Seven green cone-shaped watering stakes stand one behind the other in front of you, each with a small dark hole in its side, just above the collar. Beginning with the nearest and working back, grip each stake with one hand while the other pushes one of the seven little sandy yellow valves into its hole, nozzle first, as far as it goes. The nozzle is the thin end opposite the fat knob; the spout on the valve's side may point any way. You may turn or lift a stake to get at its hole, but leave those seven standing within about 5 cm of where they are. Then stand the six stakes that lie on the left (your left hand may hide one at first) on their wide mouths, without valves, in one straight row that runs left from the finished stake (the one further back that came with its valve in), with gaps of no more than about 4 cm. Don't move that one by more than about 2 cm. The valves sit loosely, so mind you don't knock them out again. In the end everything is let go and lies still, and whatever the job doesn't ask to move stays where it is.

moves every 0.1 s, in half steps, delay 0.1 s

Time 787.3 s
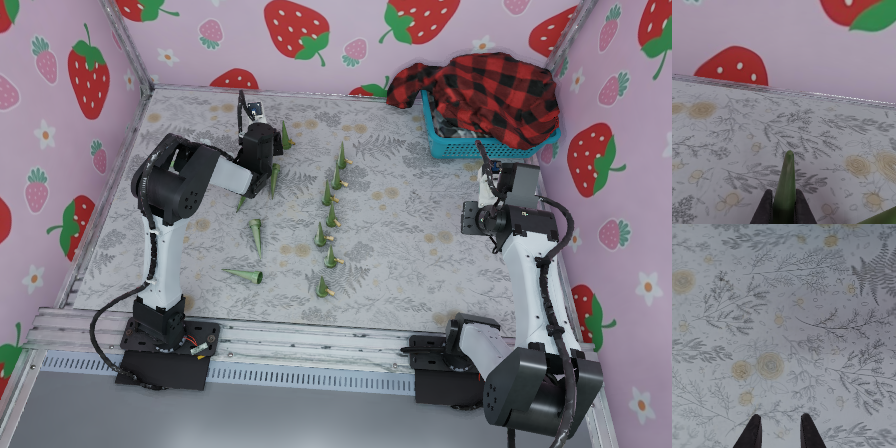C560 R579682360503583556600501494022 L457701437493528596599495509012

L503484510514502497490
L501482510514502497490
L501480510514502495490
L501482510512502495490
L498484508510500495490
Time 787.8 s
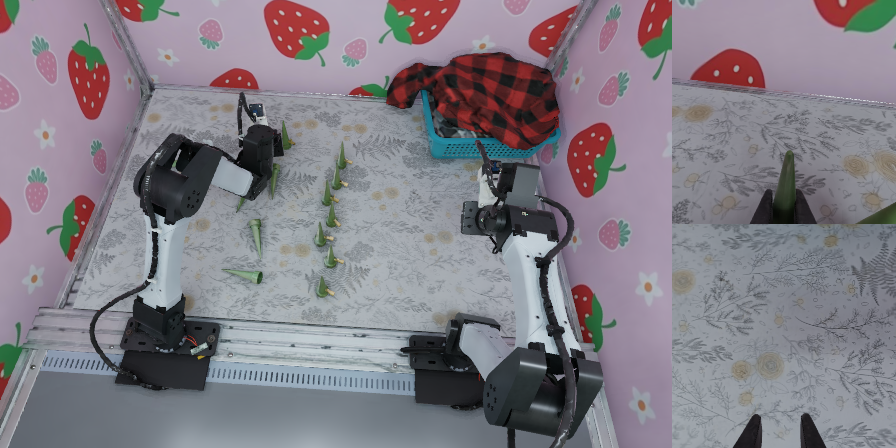C560 R579682360503583556600501494022 L457701438494525597600495507012

L498486506508500498490
L498488504506500498490
L500494502
hold
hold
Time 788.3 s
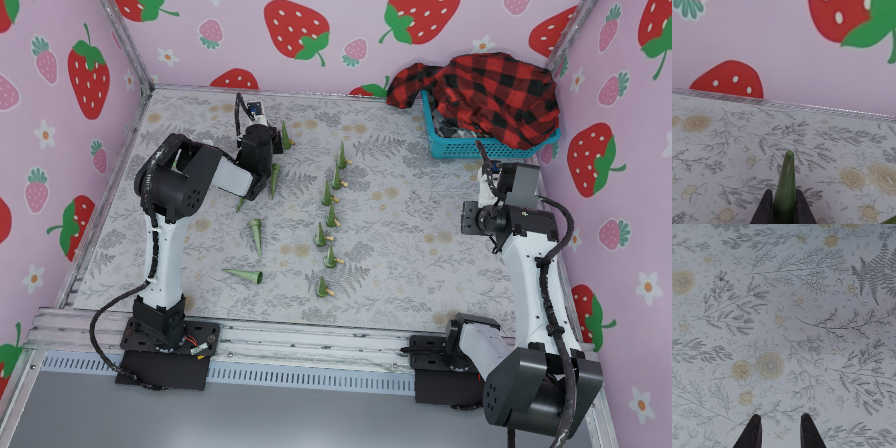C560 R579682360503583556600501494022 L457699439494521598600493507012

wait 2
L500508500
L500514500496500500490
L500524500
L500528500496500500490
L500528500496502500490
